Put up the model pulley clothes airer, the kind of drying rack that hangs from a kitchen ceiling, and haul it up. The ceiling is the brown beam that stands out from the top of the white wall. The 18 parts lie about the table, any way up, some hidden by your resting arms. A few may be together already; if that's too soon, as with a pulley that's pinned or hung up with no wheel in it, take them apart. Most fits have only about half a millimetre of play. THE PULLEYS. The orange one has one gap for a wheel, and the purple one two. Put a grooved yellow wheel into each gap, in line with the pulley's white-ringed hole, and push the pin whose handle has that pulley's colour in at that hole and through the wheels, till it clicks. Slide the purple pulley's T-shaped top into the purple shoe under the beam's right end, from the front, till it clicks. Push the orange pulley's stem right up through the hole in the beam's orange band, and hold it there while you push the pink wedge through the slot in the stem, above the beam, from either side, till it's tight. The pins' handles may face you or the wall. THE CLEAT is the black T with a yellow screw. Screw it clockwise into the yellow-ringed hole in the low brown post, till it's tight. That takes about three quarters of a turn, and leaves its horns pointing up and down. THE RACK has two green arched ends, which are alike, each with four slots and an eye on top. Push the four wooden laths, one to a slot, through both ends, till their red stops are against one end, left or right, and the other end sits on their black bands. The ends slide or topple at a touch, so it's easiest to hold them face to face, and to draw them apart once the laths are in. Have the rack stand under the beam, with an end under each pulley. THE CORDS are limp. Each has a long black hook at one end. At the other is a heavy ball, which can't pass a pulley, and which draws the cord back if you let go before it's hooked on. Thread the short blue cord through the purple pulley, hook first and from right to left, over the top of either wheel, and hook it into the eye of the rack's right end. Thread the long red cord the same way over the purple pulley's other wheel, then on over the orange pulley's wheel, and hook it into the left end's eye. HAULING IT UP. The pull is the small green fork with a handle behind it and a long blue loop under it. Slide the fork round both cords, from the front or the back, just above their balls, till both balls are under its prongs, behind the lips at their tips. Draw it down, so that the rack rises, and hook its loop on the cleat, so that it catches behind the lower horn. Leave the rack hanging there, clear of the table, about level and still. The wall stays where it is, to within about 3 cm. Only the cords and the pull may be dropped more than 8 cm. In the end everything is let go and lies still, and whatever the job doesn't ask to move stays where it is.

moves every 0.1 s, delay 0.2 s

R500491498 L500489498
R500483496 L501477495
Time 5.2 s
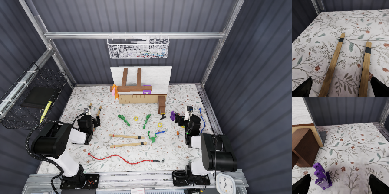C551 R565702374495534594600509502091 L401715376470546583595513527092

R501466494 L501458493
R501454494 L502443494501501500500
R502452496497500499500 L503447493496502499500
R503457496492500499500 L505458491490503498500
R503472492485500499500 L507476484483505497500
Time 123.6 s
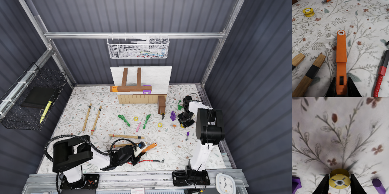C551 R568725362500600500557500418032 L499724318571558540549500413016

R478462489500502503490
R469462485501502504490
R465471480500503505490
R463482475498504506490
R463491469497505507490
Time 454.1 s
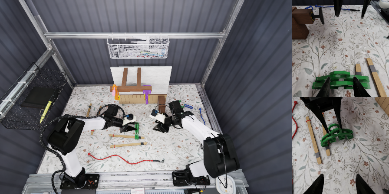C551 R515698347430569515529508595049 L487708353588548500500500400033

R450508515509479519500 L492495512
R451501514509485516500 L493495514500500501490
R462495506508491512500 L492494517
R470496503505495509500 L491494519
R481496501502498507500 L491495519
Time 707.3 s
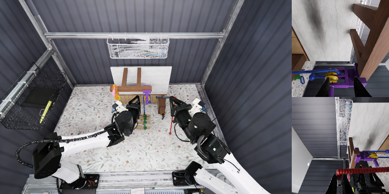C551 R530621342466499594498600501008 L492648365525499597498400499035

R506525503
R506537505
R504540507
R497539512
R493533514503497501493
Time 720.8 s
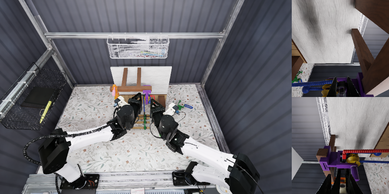C551 R509647358471498596498600502027 L493648373528498596498400499013

R491504467498512500500 L480504498
R481508488497520499500 L481504498
R477506507498526500500 L482504498
R484495516501525503500 L486504498
R493489521502522506500 L487504498
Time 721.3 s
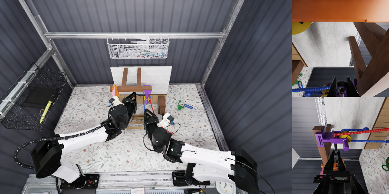C551 R498653346477503597505600498032 L485647373526498596498400498013

R499486522503517507500 L487504498
R497489523502514505500 L487504498
R499494522502509503500 L490506494500500501490
R502496521501506502500 L493507490
R503495519501504501500 L495508489
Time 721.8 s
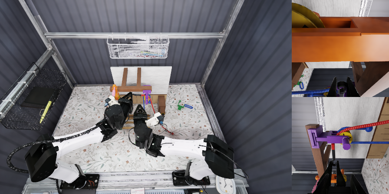C551 R493652353496501600500600499032 L481647373527498596498400498013

R501494514 L495506491
R499495509 L497505490500499500490
R498497506 L497505489
R498497505 L497506488
R498497505 L496507488500499500490
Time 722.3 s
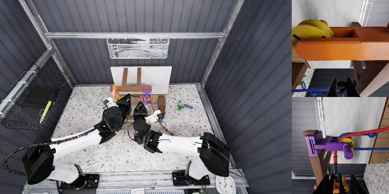C551 R494651357500501600499600499032 L479648371526499597498400499013

R498497505 L496506489
R498498505 L497505492
R499500503 L497504494
L498503496
L498503496
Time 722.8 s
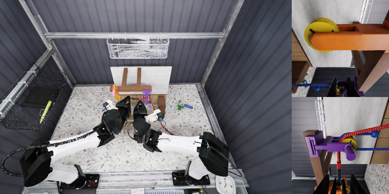C551 R494650358500500600499600500032 L479650368525499597499400500013

L499502496
L498502496
L499501497
L499499498
hold
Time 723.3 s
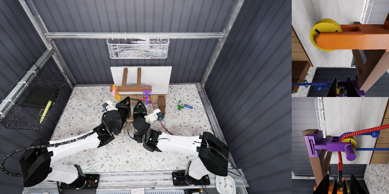C551 R494650358500500600500600500032 L478650367525499597499400500013

hold
hold
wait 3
R499500506500501500500
R498500511500503500500
R497499511
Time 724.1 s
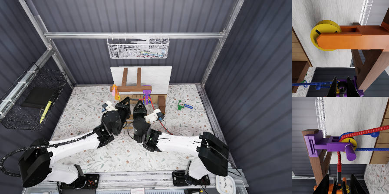C551 R494651358500500600500600500032 L478650367525499597498400499013

R497499510
R499498508
R499498509
R499498506
R498499506
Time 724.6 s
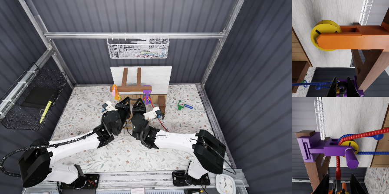C551 R494651363503500600500600500032 L478650367525499597498400499013

R498499507
R498499507
R498499506
R497499503
R498499502
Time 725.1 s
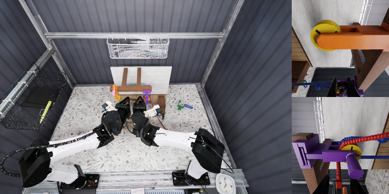C551 R494650366503500600500600500032 L478650367525499597498400499013

R498500501
hold
R498500500500499500468
R498501500500499500468
R499501500500500500488
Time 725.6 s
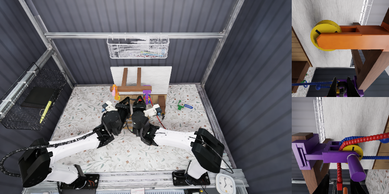C551 R493650366503500600500600500022 L478650367525499597498400499013

R499500500500500500493
R499500500500500500493
R499500500500500500493
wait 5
L501501500499500500519
L501501500499500500519
L501501500499500500516
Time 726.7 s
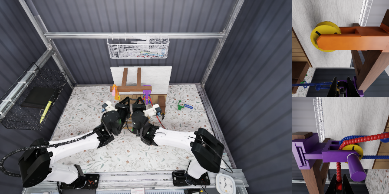C551 R493650366502500600500600500008 L478650367524498597498400499015

hold
hold
hold
hold
L500499500
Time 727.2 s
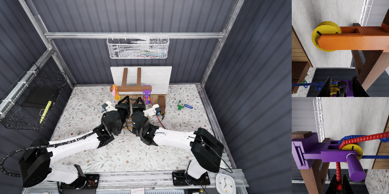C551 R493651366502500600500600500008 L478651367524499597499400499031

L497498497
L495498493
L490498487
L486500483
L483506481
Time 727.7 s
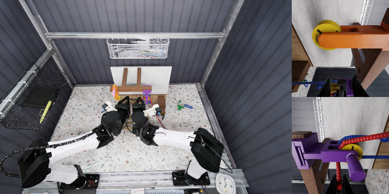C551 R493651366502500600500600500008 L477649365525498597498400499031

L483508482
L482509489499501502505
L482509496499504503505
R491497495500502501493 L480509500499508503500
R481495491500504501493 L479509502499512503500
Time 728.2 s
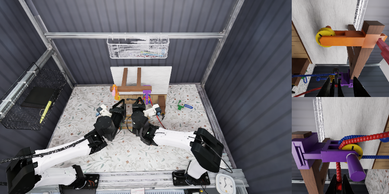C551 R493651366502500600500600500008 L472647358527497596496400498035

R477495500500504501493 L481509500499515503500
R478500510499504499493 L484509498499517503500
R489506519498503497493 L488510497499518504500
R495507521498502497493 L490511496498519504500
R500508516498501497493 L491511496498519504500
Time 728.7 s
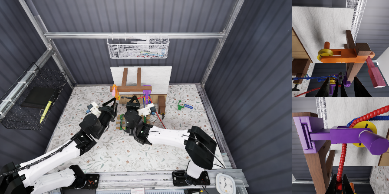C551 R485647367505499600496600502008 L460646360538496592496400497035

R498508509498500497493 L491511495498519503500
R494509504498498497493 L492511496498519503500
R494509502498498497493 L493510496498519503500
R494508502498498498493 L493509498499518502500
R494508502498498498493 L493506499500518502500
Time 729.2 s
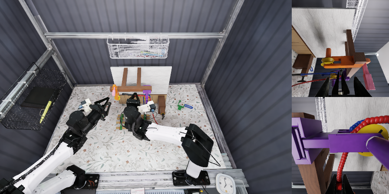C551 R487647371508499600497600501008 L452647361553498585498400499035

R495507502 L496505504500516501500
R496505501 L499503508500513501500
R498502500 L502497510502510500500
L501489509505508500500
L500487509506505499500
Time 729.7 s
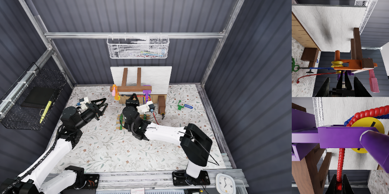C551 R485649371506501600499600499008 L448652364564504577499400505035

L500488510506503500500
L500490511506502500500
L499490512506501500500
L498490512506500500500
L497490509506499500500
